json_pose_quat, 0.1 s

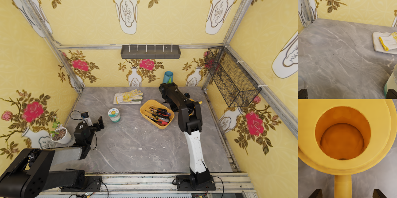R 451 -278 84, 6 -57 -82, -98 -18 5, 58. L 347 311 109, 94 15 -30, 17 -98 4, 88. Camera -59 -60 800, 64 0 -77, -1 -100 -1
{"right": {"position": [0.451, -0.278, 0.084], "rotation": [0.212, 0.737, -0.604, 0.216], "gripper": 0.058}, "left": {"position": [0.347, 0.311, 0.109], "rotation": [0.034, -0.801, -0.080, -0.592], "gripper": 0.088}}

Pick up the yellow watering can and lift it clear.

{"right": {"position": [0.457, -0.283, 0.085], "rotation": [0.195, 0.739, -0.604, 0.228], "gripper": 0.036}}
